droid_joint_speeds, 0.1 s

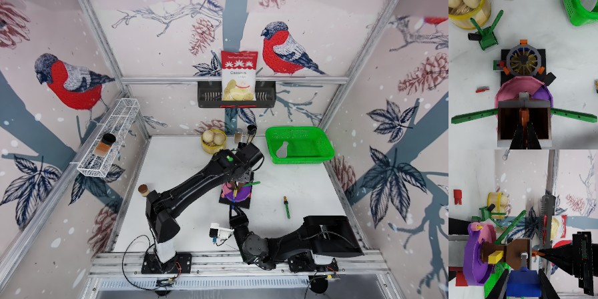R joints 89 98 33 70 72 -97, 168 33 194, 96 29 1, -2 2 100, 30. L joints -53 103 108 -70 -19 -36, 298 4 245, 50 -12 -86, -23 -97 0, 3. Camera -127 74 901, 65 -1 -76, -1 -100 1

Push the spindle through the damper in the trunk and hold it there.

[0.00, 0.00, 0.00, 0.00, 0.00, 0.00, 1.00, 0.02, -0.04, -0.21, 0.19, 0.01, 0.01, 1.00]
